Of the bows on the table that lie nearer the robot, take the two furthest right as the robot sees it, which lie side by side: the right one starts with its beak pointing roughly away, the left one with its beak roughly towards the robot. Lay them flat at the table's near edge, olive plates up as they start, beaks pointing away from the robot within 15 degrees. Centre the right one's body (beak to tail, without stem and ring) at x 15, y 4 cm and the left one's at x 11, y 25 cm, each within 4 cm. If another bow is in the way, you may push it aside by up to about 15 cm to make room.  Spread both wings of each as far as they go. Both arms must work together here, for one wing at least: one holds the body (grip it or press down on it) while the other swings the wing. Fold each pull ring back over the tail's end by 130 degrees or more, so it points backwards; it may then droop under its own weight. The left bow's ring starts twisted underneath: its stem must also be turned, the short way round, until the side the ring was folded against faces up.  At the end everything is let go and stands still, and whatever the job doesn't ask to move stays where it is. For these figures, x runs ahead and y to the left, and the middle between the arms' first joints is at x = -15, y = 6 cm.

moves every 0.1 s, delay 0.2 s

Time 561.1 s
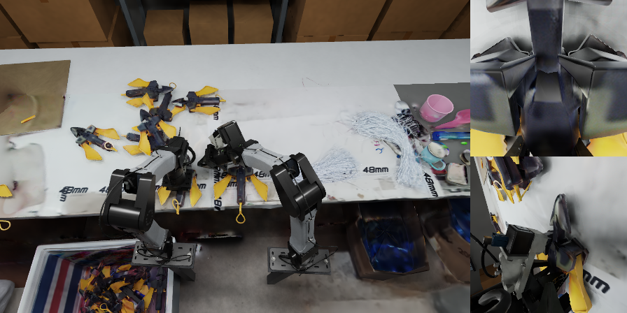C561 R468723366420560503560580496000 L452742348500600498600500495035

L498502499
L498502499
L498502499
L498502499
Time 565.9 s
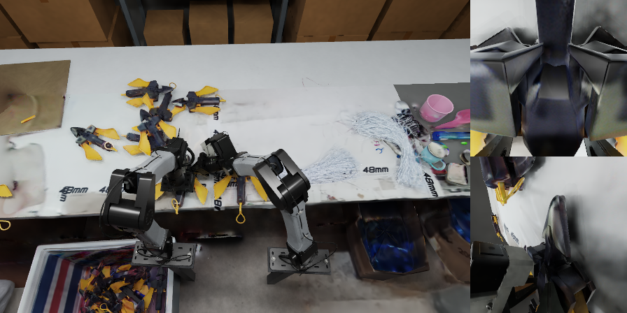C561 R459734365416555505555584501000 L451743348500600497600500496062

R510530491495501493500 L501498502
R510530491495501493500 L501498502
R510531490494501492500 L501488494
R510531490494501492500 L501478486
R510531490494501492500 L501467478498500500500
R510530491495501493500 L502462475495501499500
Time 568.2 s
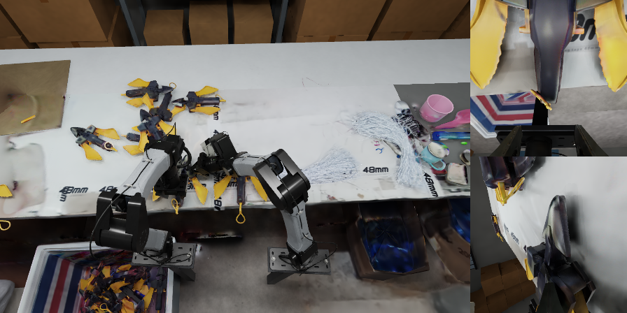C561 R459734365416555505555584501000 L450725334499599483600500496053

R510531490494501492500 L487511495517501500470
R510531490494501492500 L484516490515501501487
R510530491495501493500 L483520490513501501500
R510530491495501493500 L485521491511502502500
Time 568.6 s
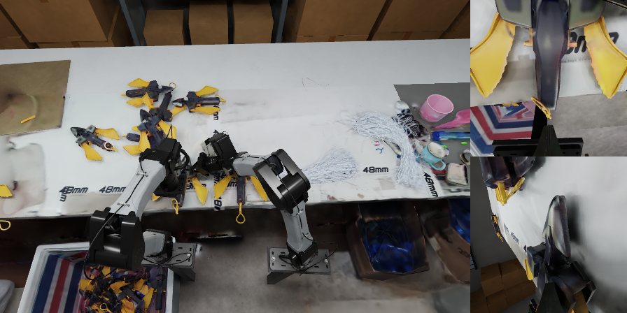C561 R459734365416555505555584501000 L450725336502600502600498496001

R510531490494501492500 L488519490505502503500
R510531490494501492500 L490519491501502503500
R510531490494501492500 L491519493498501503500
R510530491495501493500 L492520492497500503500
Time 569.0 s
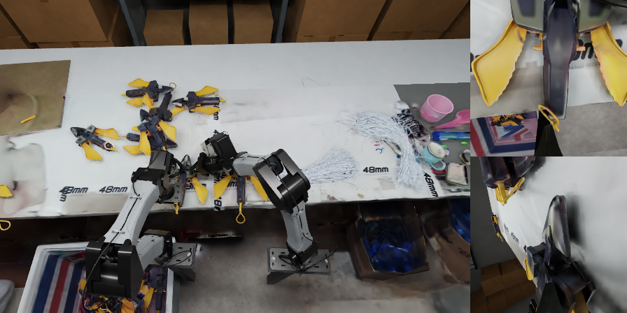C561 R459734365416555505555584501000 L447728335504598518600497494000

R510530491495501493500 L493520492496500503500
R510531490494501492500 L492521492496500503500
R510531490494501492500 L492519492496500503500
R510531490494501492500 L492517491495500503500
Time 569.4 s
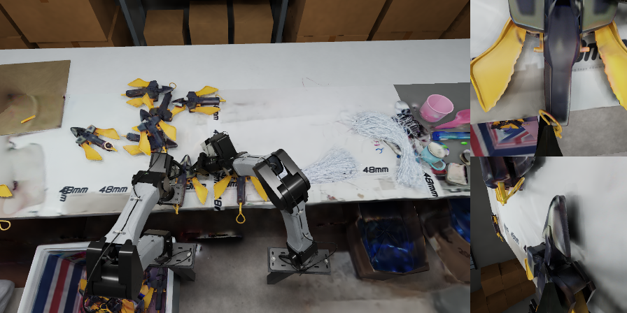C561 R459734365416555505555584501000 L447730335504598519600498494000

R510530491495501493500 L493514491496499503500
R510530491495501493500 L493513491496499502500
R510531490494501492500 L493513492496499502500
R510531490494501492500 L493513492496499502500
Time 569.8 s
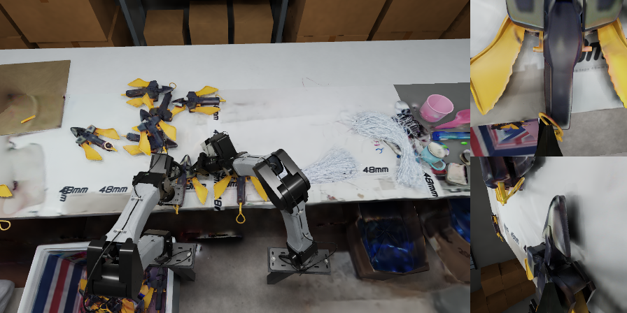C561 R459734365416555505555584501000 L447732335503598519600498493000

R510531490494501492500 L494510494497500502500
R510530491495501493500 L496506496
R510530491495501493500 L497502498
R510531490494501492500 L498501499
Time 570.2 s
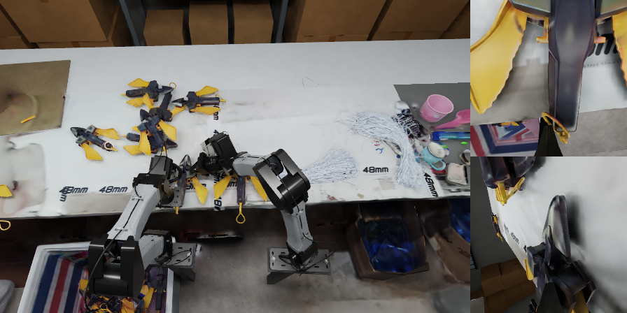C561 R459734365416555505555584501000 L446734334503599516600498494000

R510531490494501492500
R510531490494501492500
R510530491495501493500
R510530491495501493500
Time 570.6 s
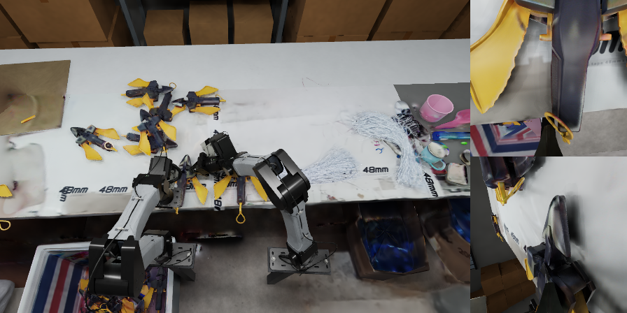C561 R459734365416555505555584501000 L445735333501599516600499494000

R510531490494501492500 L504500500
R510531490494501492500 L508500500
R510531490494501492500 L510500500
R510530491495501493500 L512500500
R510530491495501493500 L512500500
R510531490494501492500 L512500500
R510531490494501492500 L512500500
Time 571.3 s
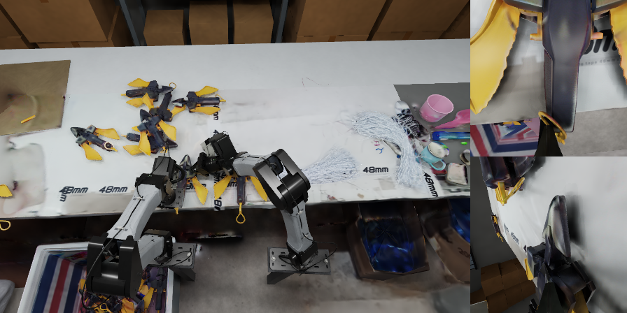C561 R459734365416555505555584501000 L447735333500599516600501493000

R510531490494501492500 L514500500
R510530491495501492500 L515499500500499497500
R510530491495501492500 L515499500500499497500
R510530491495501492500 L513499500500499496500
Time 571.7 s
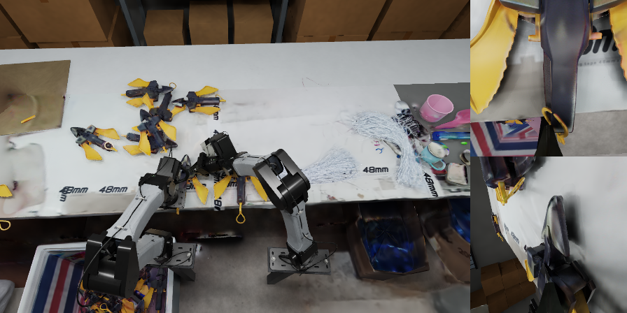C561 R458734365416555505555584501000 L448735333497599516600504494000

R510530491495501492500 L513499501499500495500
R510530491495501492500 L512499501499500495500
R510530491495501492500 L512499501500501495500
R510530491495501492500 L512498501500501495500
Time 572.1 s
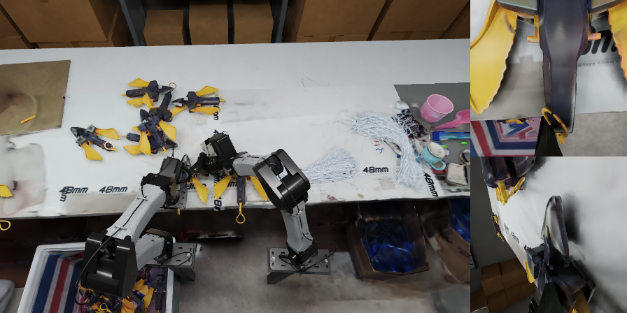C561 R458734365416554505555584501000 L448735333496599516600505495000

R510530491495501492500 L512498501500501495500
R510530491495501492500 L512499501500501494500
R510530491495501492500 L511498501500501494500
R510530491495501492500 L511499501500501495500
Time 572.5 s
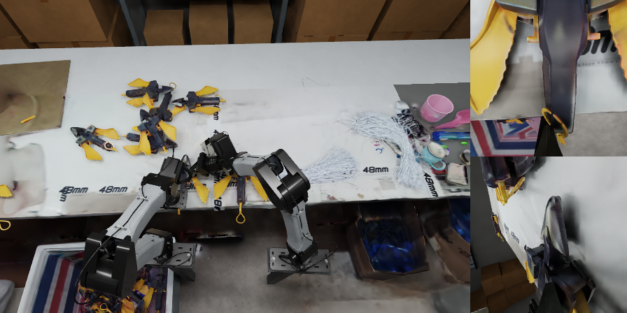C561 R458734365416554505555584501000 L449735333495599516600505496000

R510530491495501492500 L511499501500501495500
R510530491495501492500 L508498501500501495500
R510530491495501492500 L504497501500501495500
R510530491495501492500 L502496501499501495500
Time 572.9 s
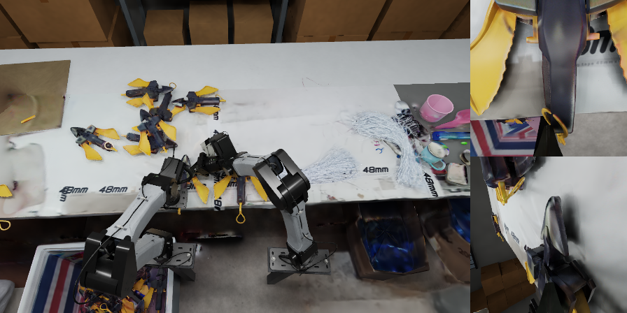C561 R458734365416554505555584501000 L449735333495599516600505496000

R510530491495501492500 L500496500499502495500
R510530491495501492500 L499495501500502496500
R510530491495501492500 L498495501500502497500
R510530491495501492500 L498495501
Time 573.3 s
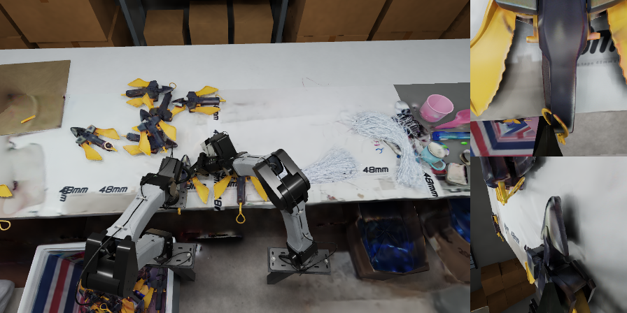C561 R458734365416554505555584501000 L449735333498599516600503496000

R510530491495501492500 L498495501
R510530491495501492500 L498495501
R510530491495501492500 L498495501
R510530491495501492500 L498494503
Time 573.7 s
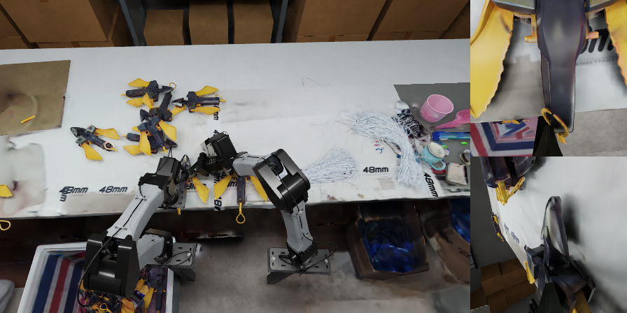C561 R458734365416554505555584501000 L449735332500599515600500494000

R510530491495501492500 L498494504
R510530491495501492500 L499495505
R510530491495501492500 L499496504
R510530491495501492500 L499498502
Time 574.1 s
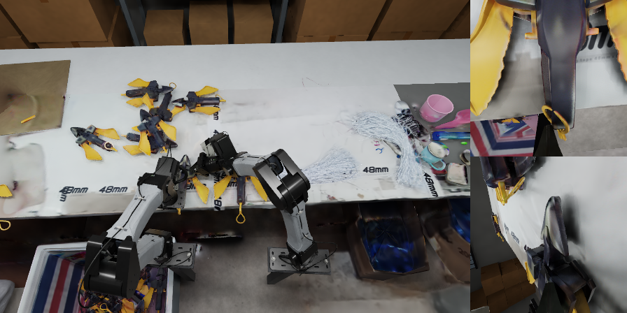C561 R458734365416554505555584501000 L449735332501599514600500494000

R510530491495501492500
R510530491495501492500
R510530491495501492500
R510530491495501492500 L502500500
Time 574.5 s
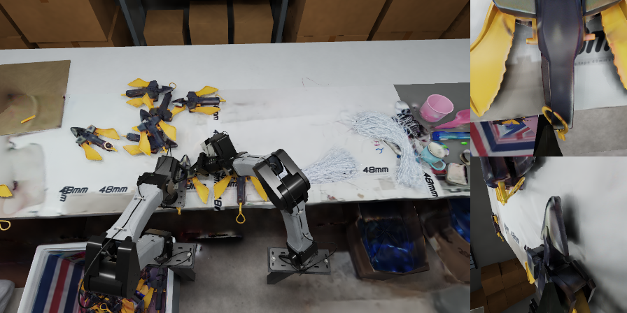C561 R458734365416554505555584501000 L449734333501599515600500494000

R510530491495501492500 L506500500
R510530491495501492500 L506500500
R510530491495501492500 L508500500
R510530491495501492500 L509501500
R510530491495501492500 L508501500
R510530491495501492500 L507502500
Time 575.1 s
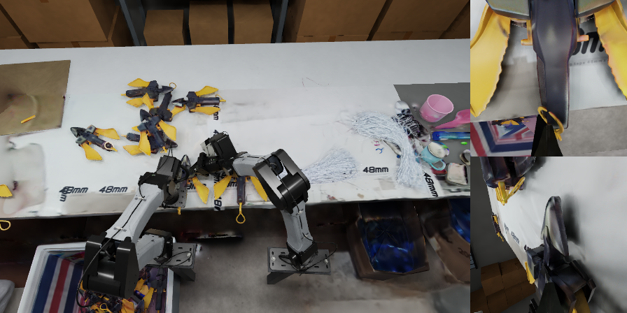C561 R458734365416554505555584501000 L450734333502599516600499494000

R510530491495501492500 L507502500
R510530491495501492500 L506502500
R510530491495501492500 L504502501
R510530491495501492500 L502501501
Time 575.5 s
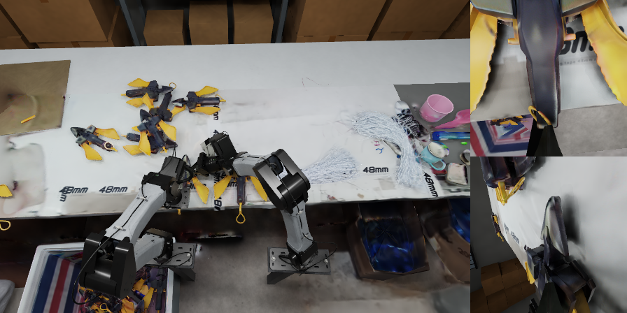C561 R458734365416554505555584501000 L453734333502599516600499493000

R510530491495501492500 L501502501
R510530491495501492500 L500502501
R510530491495501492500 L500502501
R510530491495501492500 L500502501
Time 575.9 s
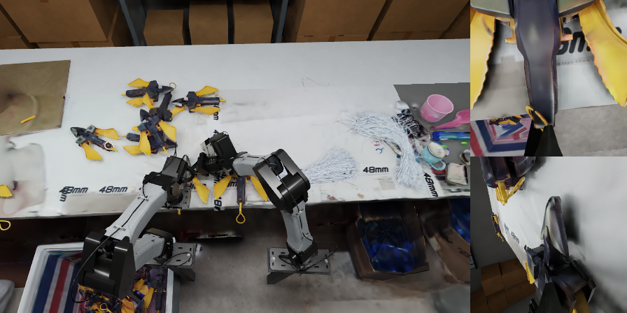C561 R458734365416554505555584501000 L453733333502599516600499494000

R510530491495501492500
R510530491495501492500
R510530491495501492500
R510530491495501492500
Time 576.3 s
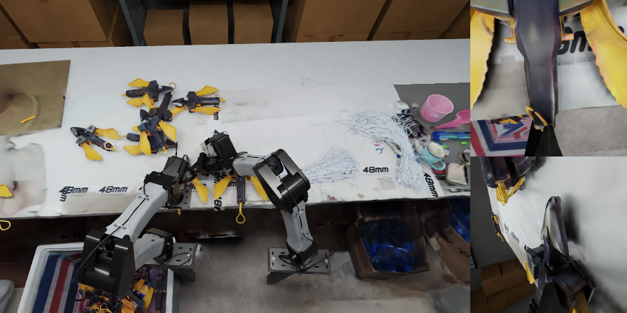C561 R458734365416554505555584501000 L453734333501599515600500495000

R510530491495501492500
R510530491495501492500
R510530491495501492500 L501502500
R510530491495501492500 L501503500
R510530491495501492500 L502504499
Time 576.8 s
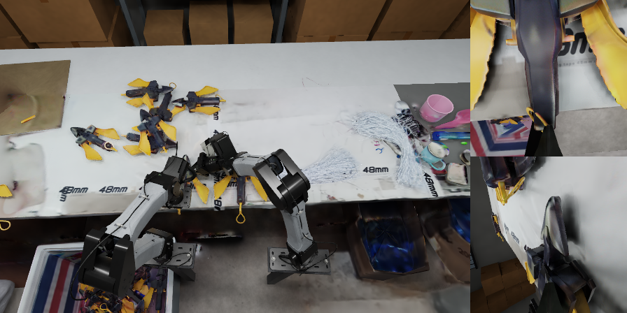C561 R458734365416554505555584501000 L453734333501599516600500495000

R510530491495501492500 L502504498
R510530491495501492500 L503505497
R510530491495501492500 L503505496
R510530491495501492500 L502505496
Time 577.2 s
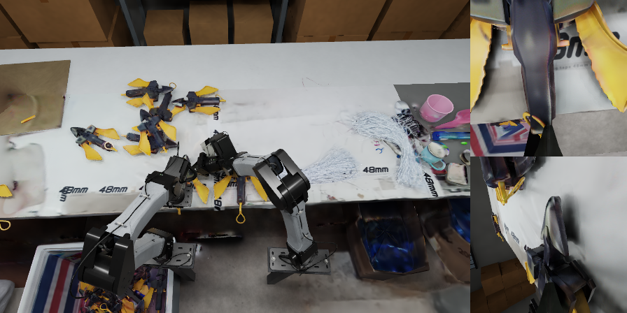C561 R458734365416554505555584501000 L454734334501599517600500494000

R510530491495501492500 L500504496
R510530491495501492500 L499504495
R510530491495501492500 L498504495
R510530491495501492500 L498504496
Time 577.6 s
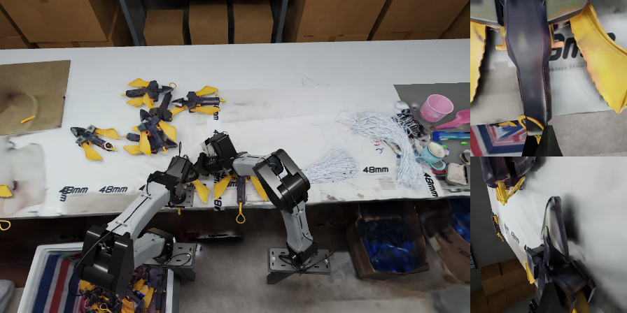C561 R458734365416554505555584501000 L455734334501599517600500494000

R510530491495501492500 L498504495
R510530491495501492500 L498504496
R510530491495501492500 L498504496
R510530491495501492500 L498504496
R510530491495501492500 L498504496
R510530491495501492500 L499503496
R510530491495501492500 L499503497
R510530491495501492500 L499501498
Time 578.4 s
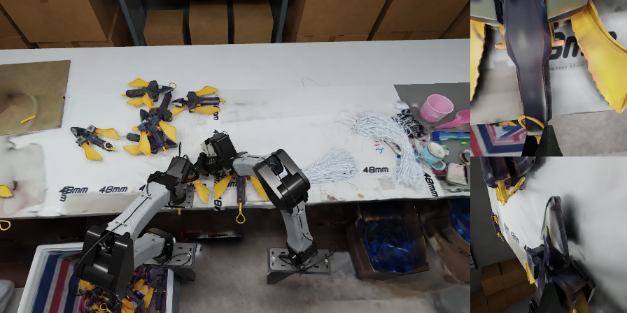C561 R458734365416554505555584501000 L455735333501599516600500494000

R510530491495501492500 L499501498
R510530491495501492500 L499501498
R510530491495501492500 L500501498
R510530491495501492500 L500501498
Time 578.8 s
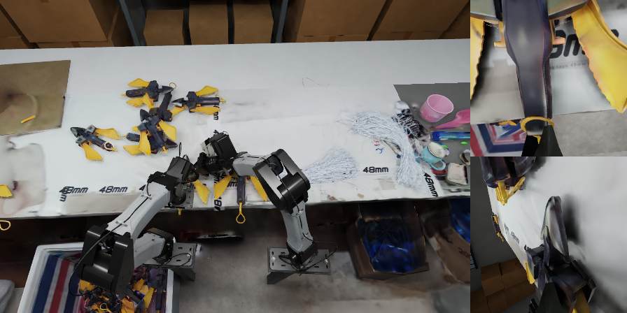C561 R458734365416554505555584501000 L455735333501599516600500494000

R510530491495501492500 L499501499
R510530491495501492500 L499501499
R510530491495501492500 L500500500
R510530491495501492500
R510530491495501492500
R510530491495501492500
R510530491495501492500 L499493500
R510530491495501492500 L500487500
R510530491495501492500 L499482502496499500540
R510530491495501492500 L500477509493498499540
R510530491495501492500 L501473517491497497536
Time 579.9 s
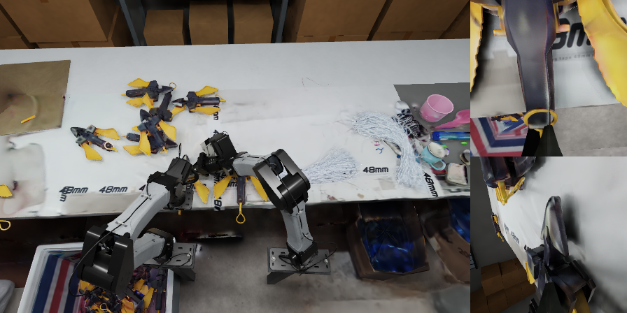C561 R458734365416554505555584501000 L454735330499599511600502494009

R510530491495501492500 L501475517489497496515
R510530491495501492500 L502477516488497495507
R510530491495501492500 L503477516487497495500
R510530491495501492500 L505482516494498494500
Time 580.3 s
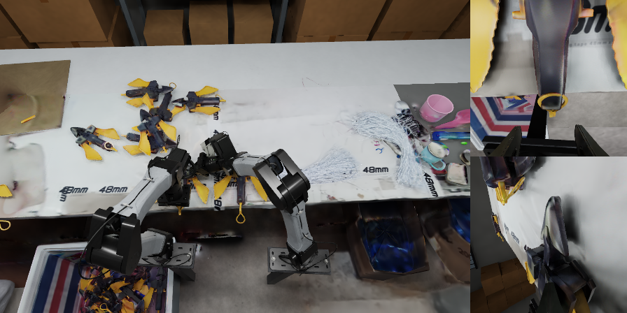C561 R458734365416554505555584501000 L451730329495600492600505499054

R510530491495501492500 L506487516501500494500
R510530491495501492500 L507490513504500495500
R510530491495501492500 L506490513504500495500
R510530491495501492500 L506490514504500496500
